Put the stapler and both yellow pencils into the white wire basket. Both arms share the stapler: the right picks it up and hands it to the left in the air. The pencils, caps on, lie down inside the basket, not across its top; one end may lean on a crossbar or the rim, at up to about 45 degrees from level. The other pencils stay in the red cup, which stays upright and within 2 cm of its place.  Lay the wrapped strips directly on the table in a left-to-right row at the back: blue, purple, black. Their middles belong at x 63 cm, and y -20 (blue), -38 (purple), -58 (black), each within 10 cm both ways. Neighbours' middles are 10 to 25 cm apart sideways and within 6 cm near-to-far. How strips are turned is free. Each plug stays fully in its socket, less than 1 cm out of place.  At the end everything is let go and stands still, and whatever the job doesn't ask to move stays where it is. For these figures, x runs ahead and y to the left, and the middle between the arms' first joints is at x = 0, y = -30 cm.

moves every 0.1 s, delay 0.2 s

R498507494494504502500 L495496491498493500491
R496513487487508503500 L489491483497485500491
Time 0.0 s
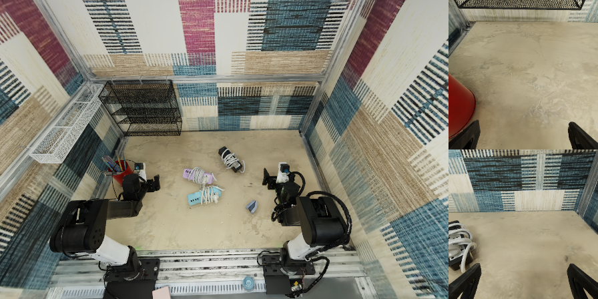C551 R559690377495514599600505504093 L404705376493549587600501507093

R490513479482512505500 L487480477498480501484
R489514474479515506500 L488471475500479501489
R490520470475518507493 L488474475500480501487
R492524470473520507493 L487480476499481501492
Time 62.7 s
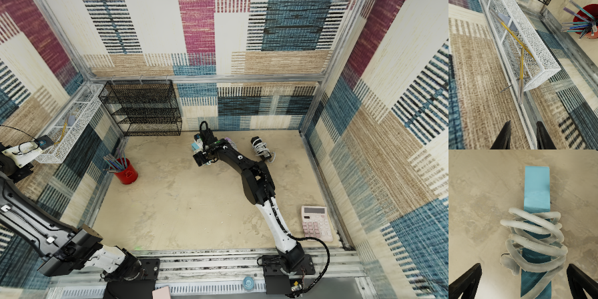C551 R471706406464583543578501563092 L351610335459561568548578460027

R498457503509501507500 L508498495
R498459506509502507500 L507499496
R497460509509502507500 L506499496
R496461510509502506500 L505499497
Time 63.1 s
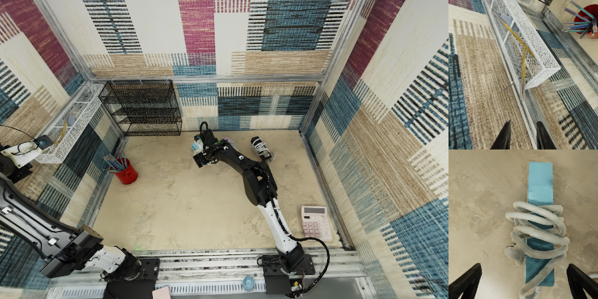C551 R472704404464583542578501563092 L352609334459560569547579460027

R497462510509501506500 L505499497
R497462509509501506500 L505498497
R497464509508501506500 L505498497
R498473507506501505500 L504498498
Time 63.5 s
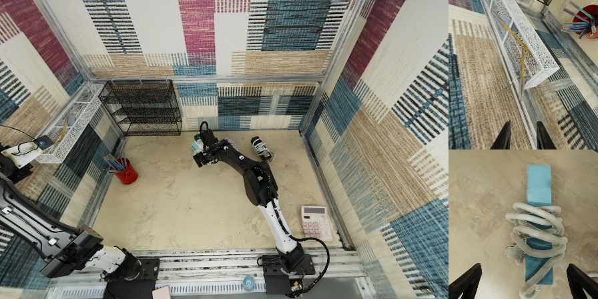C551 R471702404463582544578501563092 L352609334459560569548578460027

R499488504503501502500 L502499499
R500502502
R501508500
R501507500
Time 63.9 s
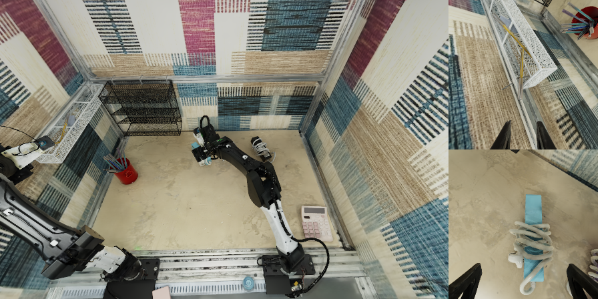C551 R470693406459576550578501562092 L354608333459560569548578460027

R501507500
R501507500
R501507500
R501507500
R501507500
R501507500
R501506500
R501505500
R500502500
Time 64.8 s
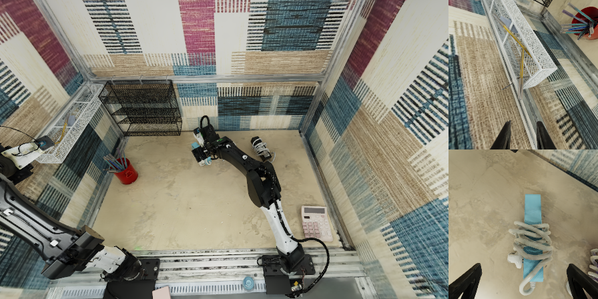C551 R470693406460577550579501562092 L354608333459560569548578460027

hold
R500497501
R500497501
hold
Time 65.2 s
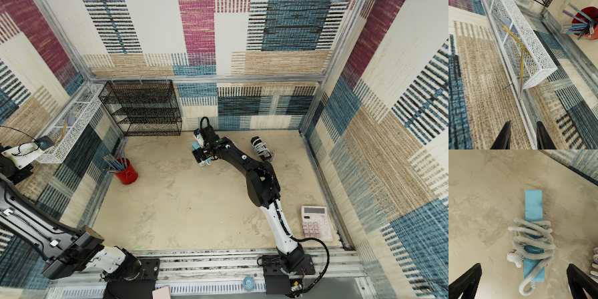C551 R471695406461578549579501562092 L354608333459560569548578460027

hold
hold
hold
hold
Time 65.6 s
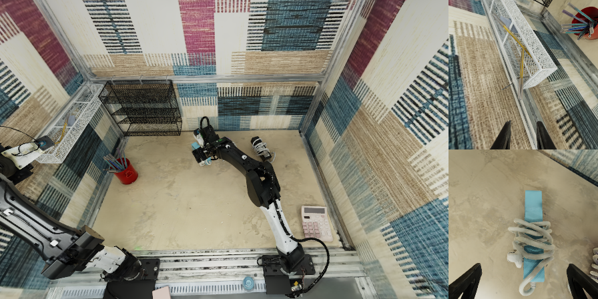C551 R470695406460577549579501562092 L354608333459560569548579460027

hold
hold
hold
hold
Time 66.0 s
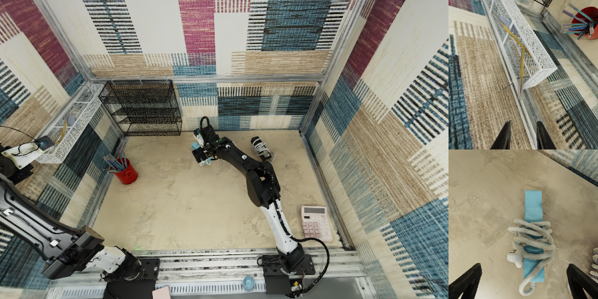C551 R470695406460577549579501562092 L354608333459560569548578460027

hold
hold
hold
hold
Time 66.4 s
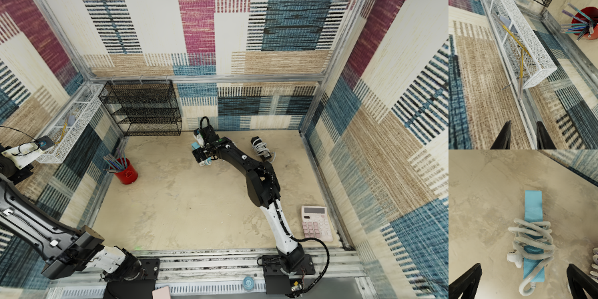C551 R470695406460577549579501562092 L354609333459560569548578460027

done
